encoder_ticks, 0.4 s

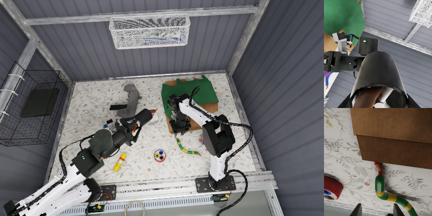R joints 26 111 85 -78 -11 14, 260 -141 72, -30 7 -95, 16 -98 -13, 36. L joints -49 52 46 -5 -4 -108, 237 53 300, 70 -68 -21, 35 7 94, 57. Camera -87 -37 962, 51 -2 -86, -7 -100 -1
2347,3315,3017,1163,1919,2209,36,1495,2640,2566,1987,2006,819,57

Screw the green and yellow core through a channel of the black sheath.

2345,3327,3011,1160,1915,2207,36,1495,2640,2566,1987,2006,819,17
